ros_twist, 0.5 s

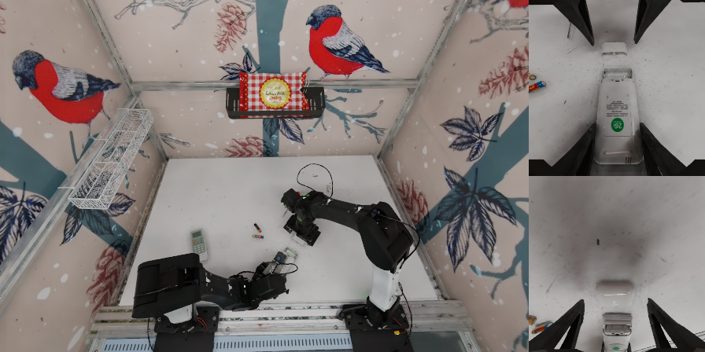R 272 -90 29, 0 0 -100, -60 -80 0, 80. L 146 6 16, 59 -48 -65, -63 -78 -1, 54. Camera -117 55 875, 64 -1 -77, -1 -100 0

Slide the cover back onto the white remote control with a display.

right_twist: {linear: {x: 0.000, y: 0.000, z: -0.006}, angular: {x: 0.00, y: 0.00, z: 0.00}}
right_gripper: {position: 0.080}
left_twist: {linear: {x: 0.000, y: 0.000, z: 0.000}, angular: {x: 0.00, y: 0.00, z: 0.00}}
left_gripper: {position: 0.040}
